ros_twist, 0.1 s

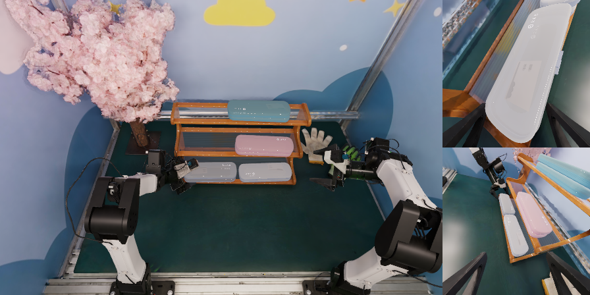R 339 -260 220, 39 84 -39, 91 -28 31, 92. L 418 189 48, 52 -58 -63, -85 -40 -33, 92. Camera -117 72 877, 63 -2 -78, -1 -100 2

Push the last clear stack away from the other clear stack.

right_twist: {linear: {x: 0.000, y: 0.000, z: 0.000}, angular: {x: 0.00, y: 0.00, z: 0.00}}
right_gripper: {position: 0.093}
left_twist: {linear: {x: -0.004, y: 0.010, z: -0.002}, angular: {x: 0.00, y: 0.00, z: 0.00}}
left_gripper: {position: 0.093}
